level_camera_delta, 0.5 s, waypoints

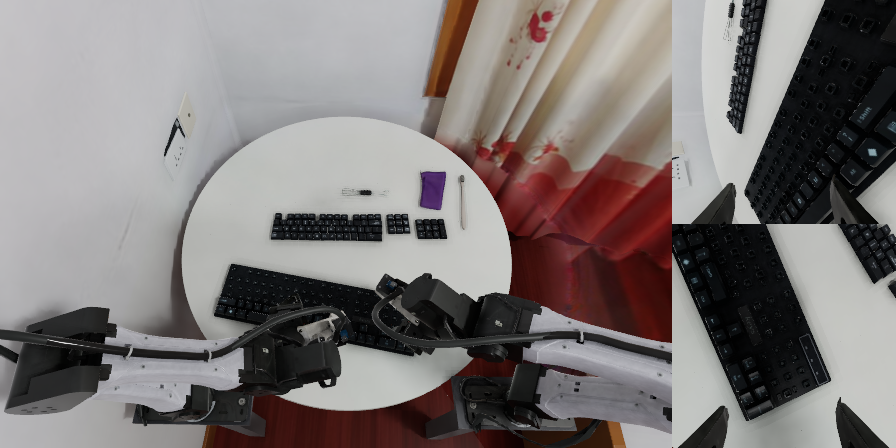R 137 751 249, -32 85 41, 56 -18 81, 69. L -72 787 266, 12 61 79, 26 75 -61, 61. Camera 871, 0 86 51, 100 0 0

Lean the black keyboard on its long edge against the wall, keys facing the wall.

R445553488506462491499 L503514472530538517499
